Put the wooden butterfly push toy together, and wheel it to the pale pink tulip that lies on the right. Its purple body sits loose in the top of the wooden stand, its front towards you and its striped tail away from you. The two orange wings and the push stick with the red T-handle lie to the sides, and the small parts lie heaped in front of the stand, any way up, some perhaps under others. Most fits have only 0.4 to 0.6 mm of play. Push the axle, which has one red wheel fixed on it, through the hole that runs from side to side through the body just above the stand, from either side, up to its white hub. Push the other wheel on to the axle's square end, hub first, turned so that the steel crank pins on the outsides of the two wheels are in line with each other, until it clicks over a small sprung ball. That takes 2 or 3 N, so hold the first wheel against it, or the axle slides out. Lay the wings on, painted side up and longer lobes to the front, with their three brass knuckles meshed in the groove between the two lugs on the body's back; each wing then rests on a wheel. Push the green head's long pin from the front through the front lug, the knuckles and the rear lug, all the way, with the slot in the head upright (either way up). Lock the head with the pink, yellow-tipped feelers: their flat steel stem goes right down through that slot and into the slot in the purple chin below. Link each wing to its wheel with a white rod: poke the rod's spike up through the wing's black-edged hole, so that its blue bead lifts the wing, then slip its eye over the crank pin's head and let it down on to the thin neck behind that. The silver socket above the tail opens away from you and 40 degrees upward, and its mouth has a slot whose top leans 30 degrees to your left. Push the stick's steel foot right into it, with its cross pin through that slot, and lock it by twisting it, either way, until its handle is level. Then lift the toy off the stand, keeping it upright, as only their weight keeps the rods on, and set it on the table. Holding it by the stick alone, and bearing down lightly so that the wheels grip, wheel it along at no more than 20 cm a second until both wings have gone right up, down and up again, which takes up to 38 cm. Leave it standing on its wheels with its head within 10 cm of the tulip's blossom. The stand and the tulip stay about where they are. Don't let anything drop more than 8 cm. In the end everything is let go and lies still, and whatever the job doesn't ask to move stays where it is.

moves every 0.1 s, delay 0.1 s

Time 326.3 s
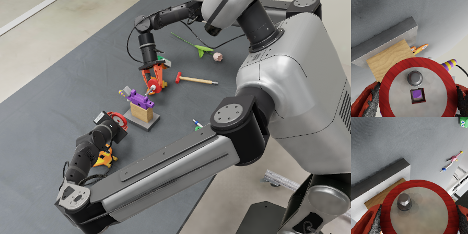C547 R480718492520567428566436459059 L451718450517551584428448546060

R498498498
R498499498
hold
R499499498
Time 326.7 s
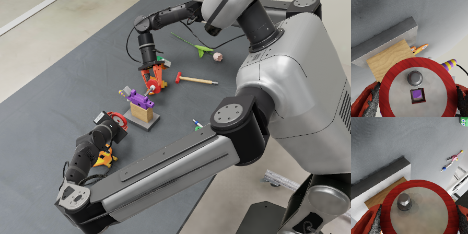C547 R480718492520567428566436459059 L451718450517551584428448546060

hold
hold
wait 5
R498498499
R495496497
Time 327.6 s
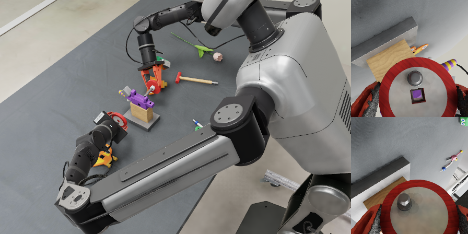C547 R480718491521566428566436460059 L451718450517551584428448546060

R495497496
R496498497
R497498498
R497499499
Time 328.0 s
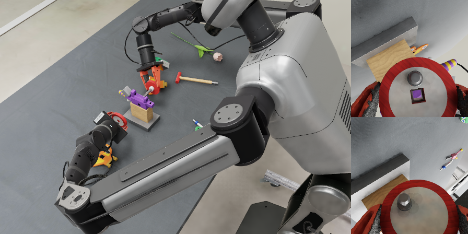C547 R479718490521566428566436460059 L451718450517551584428448546060

R497499498
R497499498
R497499498
R497500498
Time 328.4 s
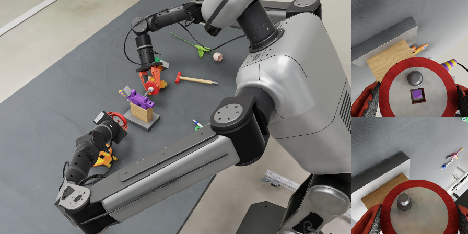C547 R478718489521566428566436460059 L451718450517551584428448546060

R498500498
R498500498
R498500498
R498500498
